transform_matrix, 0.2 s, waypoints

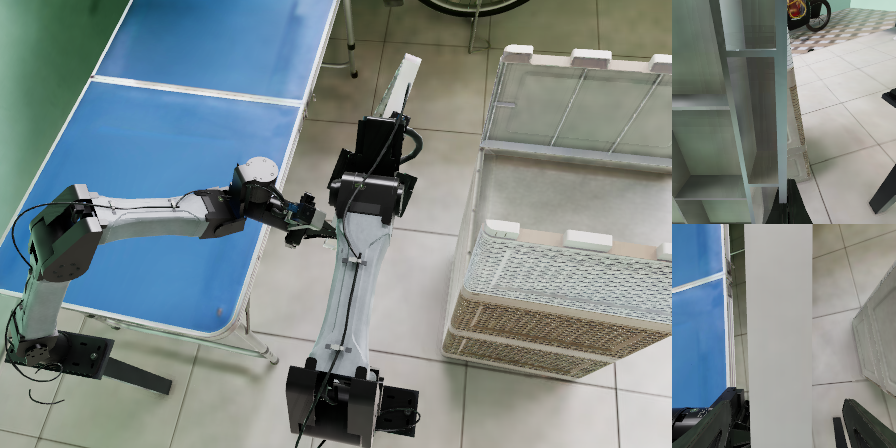R 336 -288 243, 58 15 -80, -15 -95 -28, 81. L 277 -233 122, -14 -95 -28, -96 20 -20, 2. Camera -91 -370 976, 41 15 -90, 17 -98 -9
right matrix: 0.804 -0.146 0.577 0.336 -0.278 -0.949 0.148 -0.288 0.526 -0.279 -0.803 0.243; gripper: 0.081
left matrix: -0.250 -0.958 -0.138 0.277 -0.241 0.199 -0.950 -0.233 0.938 -0.204 -0.281 0.122; gripper: 0.002

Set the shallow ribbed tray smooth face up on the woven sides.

right matrix: 0.795 -0.151 0.587 0.344 -0.278 -0.952 0.131 -0.285 0.539 -0.267 -0.799 0.237; gripper: 0.077
left gripper: 0.000
